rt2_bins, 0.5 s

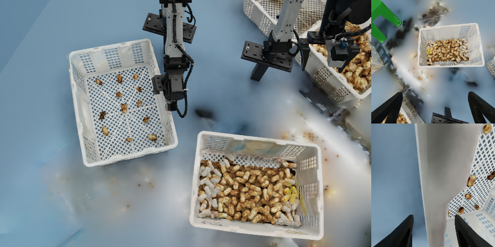R 259 -161 131, 12 -26 -96, 48 -83 29, 61. L 230 293 556, 61 22 -77, 19 -97 -13, 94. Camera 735 8 1297, -30 -3 -95, -28 96 6

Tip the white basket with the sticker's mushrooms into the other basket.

0 128 127 128 128 128 127 255 128 128 128 128 128 128 0
